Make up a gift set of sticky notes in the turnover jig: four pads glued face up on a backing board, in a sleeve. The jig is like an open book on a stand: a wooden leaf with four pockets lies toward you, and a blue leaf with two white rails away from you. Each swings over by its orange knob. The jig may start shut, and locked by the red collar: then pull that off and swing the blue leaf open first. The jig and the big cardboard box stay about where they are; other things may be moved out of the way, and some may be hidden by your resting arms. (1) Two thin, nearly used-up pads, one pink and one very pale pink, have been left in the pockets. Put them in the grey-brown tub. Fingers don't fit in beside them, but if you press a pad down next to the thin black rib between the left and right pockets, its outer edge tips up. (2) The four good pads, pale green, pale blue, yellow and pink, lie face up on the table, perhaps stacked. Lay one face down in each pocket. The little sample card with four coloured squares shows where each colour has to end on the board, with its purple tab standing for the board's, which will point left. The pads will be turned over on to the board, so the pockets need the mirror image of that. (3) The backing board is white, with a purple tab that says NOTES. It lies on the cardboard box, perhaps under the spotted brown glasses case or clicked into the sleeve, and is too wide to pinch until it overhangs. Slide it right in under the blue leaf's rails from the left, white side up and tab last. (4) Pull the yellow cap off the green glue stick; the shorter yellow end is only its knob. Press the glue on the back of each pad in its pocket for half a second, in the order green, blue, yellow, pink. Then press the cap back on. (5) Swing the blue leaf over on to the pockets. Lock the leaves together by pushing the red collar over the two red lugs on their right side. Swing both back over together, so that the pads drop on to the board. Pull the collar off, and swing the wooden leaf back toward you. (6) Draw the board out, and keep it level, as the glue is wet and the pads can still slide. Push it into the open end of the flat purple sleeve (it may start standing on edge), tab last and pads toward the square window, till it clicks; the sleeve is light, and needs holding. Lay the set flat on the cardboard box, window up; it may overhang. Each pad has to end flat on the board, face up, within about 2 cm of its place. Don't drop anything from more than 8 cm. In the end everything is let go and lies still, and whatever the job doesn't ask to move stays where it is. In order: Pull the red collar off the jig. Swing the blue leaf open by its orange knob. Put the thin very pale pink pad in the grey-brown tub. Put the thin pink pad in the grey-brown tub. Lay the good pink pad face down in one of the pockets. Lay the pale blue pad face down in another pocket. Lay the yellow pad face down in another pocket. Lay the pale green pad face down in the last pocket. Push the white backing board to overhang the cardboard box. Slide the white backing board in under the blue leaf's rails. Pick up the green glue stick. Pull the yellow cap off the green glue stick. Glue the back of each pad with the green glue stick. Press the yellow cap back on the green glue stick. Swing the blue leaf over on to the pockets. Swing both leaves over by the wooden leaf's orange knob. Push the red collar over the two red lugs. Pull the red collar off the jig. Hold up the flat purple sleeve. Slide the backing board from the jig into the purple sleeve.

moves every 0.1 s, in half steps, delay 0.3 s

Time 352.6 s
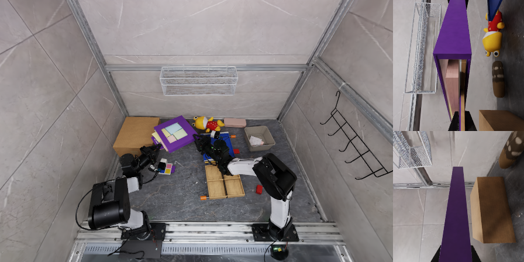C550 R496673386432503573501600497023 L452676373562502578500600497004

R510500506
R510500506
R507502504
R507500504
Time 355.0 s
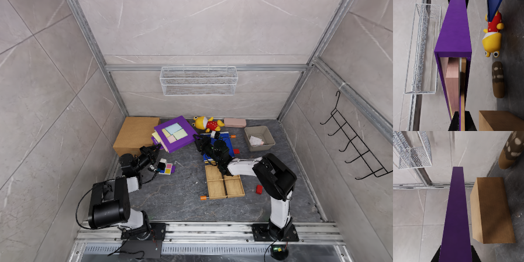C550 R496674386433502574501600497023 L451676373563502578500600497004

R519500514500510500490 L496500499
R519498514500510500490 L496500499
R519500514500510500490 L496500499
R519500514500510500490
R518498513500510500490
R518498513500510500490
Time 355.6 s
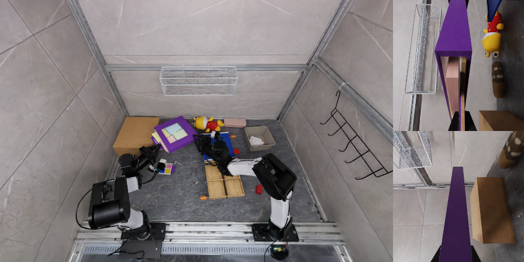C550 R496674386433502574501600497023 L451676373563502578500600497004

R516498515500510500490
R515498513500508500490
R513498512500508500490
R513498512500508500490
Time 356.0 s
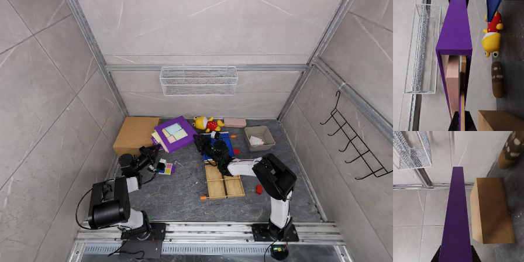C550 R496674386433503574501600497023 L451676373563502578501600497004

R513498512500508500490
R513498512500508500490
R512498511500506500490
R510498509
R506498505
R496498496
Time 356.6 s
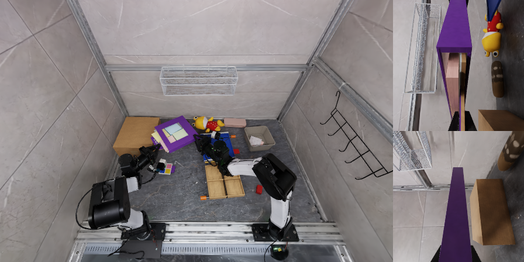C550 R496674386434503575501600497023 L451676373563502578500600497004

R487498491500494500490
R485498490500494500490
R485498490500492500490
R485498490500492500490
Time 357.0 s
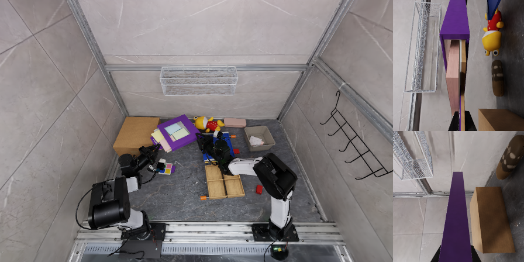C550 R500674389438503579500600497023 L450676373562502578500600497004

R484498488500492500490
R484498488500492500490
R481498486500492500490
R476500482500492500490
R470500479500492500490
R464500474500492500490
R459500471500490500490 L503500500
R457500470500490500490 L504500501
R454500467500486500490 L507500501
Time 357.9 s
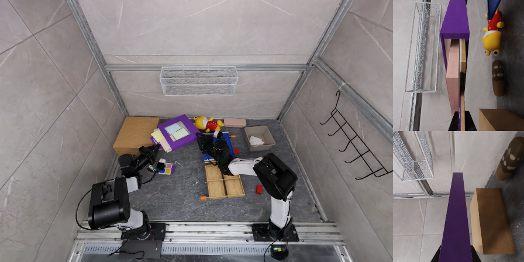C550 R500674389439503579500600497023 L450676373562502578500600497004

R448500465500482500490 L507500501
R444500461500478500490 L506500502
R438498458500474500490 L507500504
R433500454500470500490 L509500502
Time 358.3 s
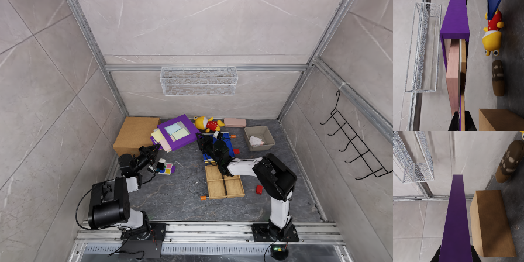C550 R500674389442503581500600497023 L450676373562502578500600497004

R430500452500468500490 L510500504
R425498449500466500490 L513500503
R420498445500464500490 L513500503
R417498443500462500490 L513500503
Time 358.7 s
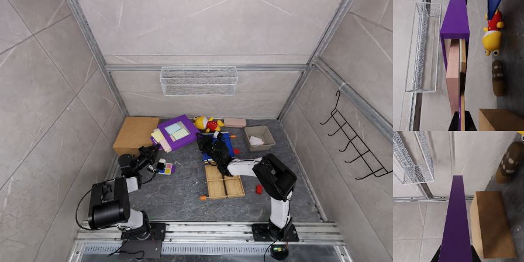C550 R500674389443503582500600497023 L450676373562502578500600497004

R413500439500460500490 L514500505
R414500437500460500490 L516500503
R414500437500460500490 L514500502
R414500437500460500490 L513500503
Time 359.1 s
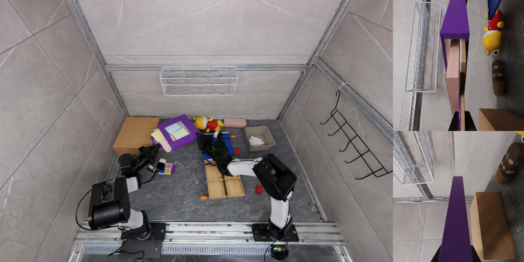C550 R500673389443503582501600497023 L450676373562502579501600497004

R414500437500460500490 L513500503
R416500439500460500490 L511502502
R416502439500460500490 L510502501
R421502441500462500490 L507502501
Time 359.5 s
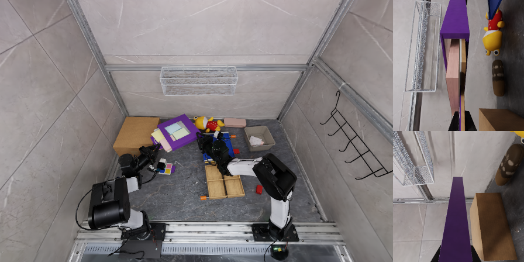C550 R500673389444503583501600497023 L451675373562502579501600497004

R427500446501466501490 L506502500
R433502449501470501490 L503502500
R438502453501472501490 L501502499
R442502457501474501490 L499502499
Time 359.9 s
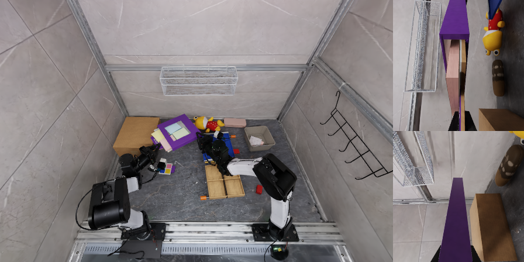C550 R500673390444503583501600497023 L451675373561502579501600497004

R448502459501476501490 L497502497
R451502462501476501490 L494502498
R454502465501478501490 L491502498
R454502465501476501490 L493500499
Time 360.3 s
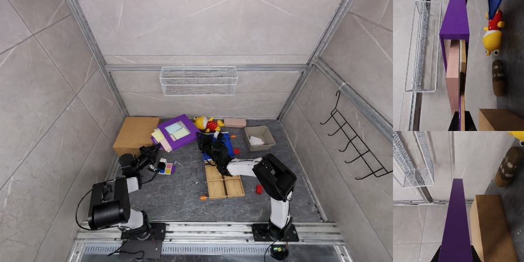C550 R500673389446503584501600497023 L451675373561502579501600497004

R455502466501476501490 L494502498
R455502466501476501490 L496502499
R455502466501476501490 L496502499
R455502466501476501490 L496502499
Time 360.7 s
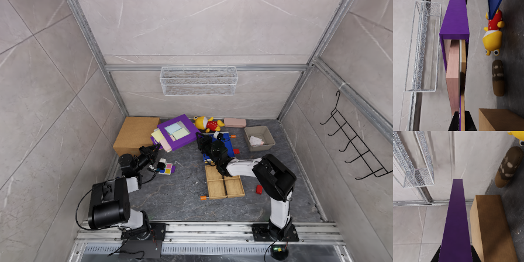C550 R500673389446503584501600497023 L451675373562502579501600497004

R455502466501476501490 L496502499
R460502470501476501490
R461502471500476500490
R467502476500478500490
R476504484500482500490
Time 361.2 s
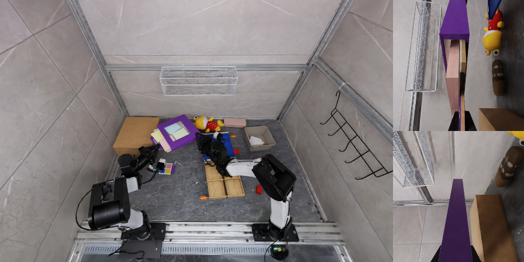C550 R500673389446503584501600497023 L450675373562502579501600497004

R476504484500482500490 L497502503
R476504484500482500490
R476504484500482500490
R478504486500482500490
R478504486500482500490
R479502484500484500490
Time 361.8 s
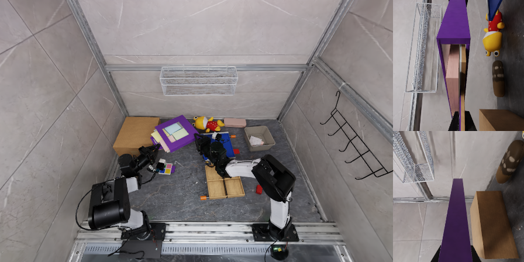C550 R498673387445503583501600497023 L450675372563502578501600497004

R479502484500486500490
R481502486500488500490
R481502486500488500490
R484502485500490500490
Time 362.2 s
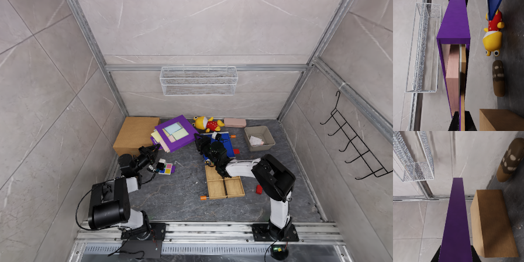C550 R497673387443502582501600498023 L450675373562502578500600498004

R487500488500492500490
R490500491
R494500495
R504500504
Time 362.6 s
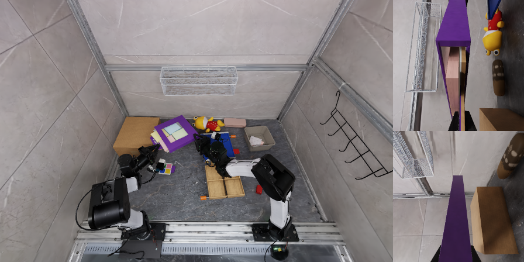C550 R497673387441502581501600498023 L450675373562502578500600498004

R504500504
R504500504
R504500504
R504500504
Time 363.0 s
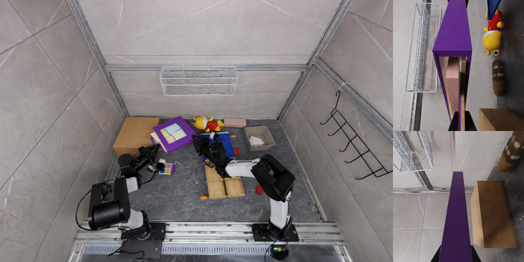C550 R494673385437502578501600498023 L450676373562502578500600497004

R504500504
R504500504
R504500504
R504500504
R504500504
R504500504
R504498504
R504500504
R504500504
R507500504
R507498504500504500490
R509500505
R512500508500506500490
R510500506500506500490
R510500506500506500490
R510500506500506500490
R510500506500506500490
R510498506500506500490
R510500506500506500490
R510500506500506500490
R510500506500506500490
R509500505
R509500505
R509500505
R509500505
R509500505
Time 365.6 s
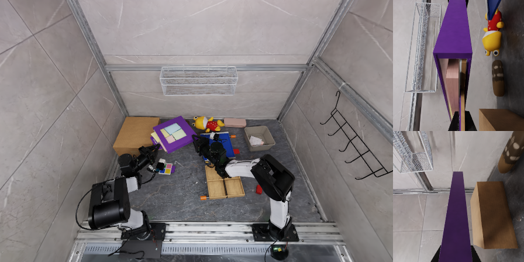C550 R494673385438502578500600498023 L450676373562502578500600497004

R507500504
R507500504
R507500504
R507500504
R507500504
R506500505
R504500504
R504500504
R504500504
R503500503
R503500503
R503500503
R503500503
R503500503
R503500503
hold
R503500503
L499500499500500503514
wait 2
L501496496503502503492
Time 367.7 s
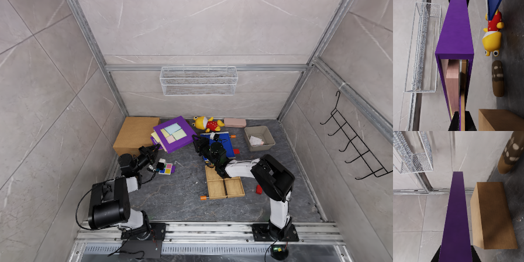C550 R495674385438502579501600498023 L450676373562502578501600497005

L501494496504502504493
L503494497506502502500
L503496497504502504518
L501498499503502503517
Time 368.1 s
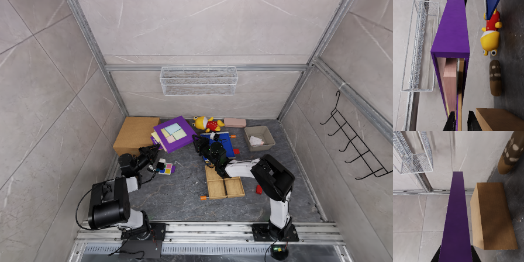C550 R495674385439502579501600498023 L450676373562503578501600495012

L500498497503502503509
hold
L503498497
L503498497
